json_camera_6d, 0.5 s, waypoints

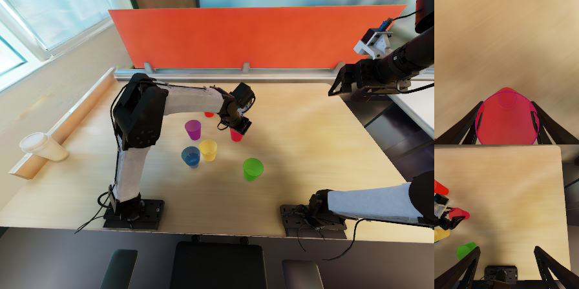R 368 -146 393, 3 12 99, 100 3 -3, 87. L 101 -81 660, 33 21 92, 78 49 -39, 73. Camera 567, -2 -58 -82
{"right": {"position": [0.368, -0.146, 0.393], "rotation": [0.034, -0.992, 0.124, 0.999, 0.030, -0.029], "gripper": 0.087}, "left": {"position": [0.101, -0.081, 0.660], "rotation": [0.539, -0.842, 0.004, 0.776, 0.495, -0.391], "gripper": 0.073}}

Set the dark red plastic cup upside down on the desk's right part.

{"right": {"position": [0.308, -0.158, 0.424], "rotation": [0.247, -0.960, 0.129, 0.916, 0.275, 0.292], "gripper": 0.082}, "left": {"position": [0.082, -0.131, 0.601], "rotation": [0.271, -0.961, 0.057, 0.747, 0.172, -0.642], "gripper": 0.068}}
